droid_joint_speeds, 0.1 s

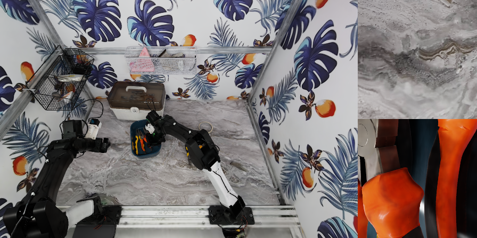R joints 43 137 114 -51 -23 20, 345 100 43, -8 48 -87, 41 -78 -47, 16. L joints 11 66 53 -45 11 17, 295 327 160, 55 -9 -83, -16 -99 0, 83. Camera -119 -64 882, 62 0 -79, 0 -100 0

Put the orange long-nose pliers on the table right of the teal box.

[-0.03, 0.09, -0.05, 0.01, 0.06, -0.02, 1.00, 0.00, 0.00, 0.00, 0.00, 0.00, 0.00, 0.11]
